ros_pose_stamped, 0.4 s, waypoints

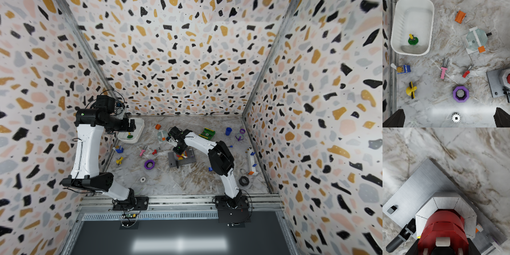R 310 25 89, 14 21 -97, 84 -55 0, 46. L 313 304 355, 49 -1 -87, -1 -100 1, 94. Camera -138 -48 898, 64 -2 -77, -1 -100 1
right_pose: {position: {x: 0.3100, y: 0.0254, z: 0.0891}, orientation: {x: -0.873, y: -0.471, z: -0.109, w: 0.059}}
right_gripper: {position: 0.0457}
left_pose: {position: {x: 0.3131, y: 0.3044, z: 0.3547}, orientation: {x: 0.967, y: -0.002, z: 0.253, w: 0.004}}
left_gripper: {position: 0.0942}

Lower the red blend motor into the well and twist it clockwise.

right_pose: {position: {x: 0.3119, y: 0.0245, z: 0.0900}, orientation: {x: -0.875, y: -0.470, z: -0.100, w: 0.051}}
right_gripper: {position: 0.0009}
left_pose: {position: {x: 0.3130, y: 0.3047, z: 0.3548}, orientation: {x: 0.967, y: -0.001, z: 0.253, w: 0.004}}
